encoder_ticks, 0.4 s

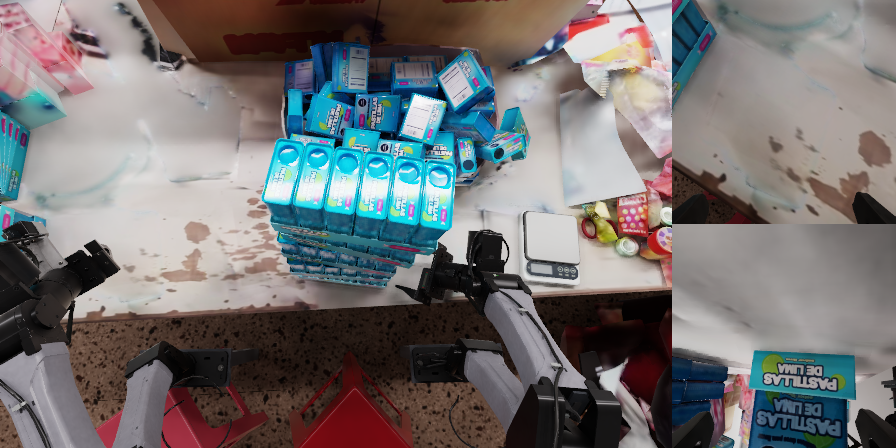R joints -6 67 24 -28 -45 109, 210 -204 54, 30 69 -66, -94 32 -9, 91. L joints 32 49 54 -56 1 0, 202 440 206, 53 33 -78, 53 -85 1, 91. Camera 61 -43 844, 31 0 -95, -2 -100 -1
1980,2807,2319,1733,1537,3285,91,2410,2604,2661,1416,2056,2045,91

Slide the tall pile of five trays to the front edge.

1988,2807,2347,1701,1514,3278,92,2410,2604,2661,1416,2056,2045,92
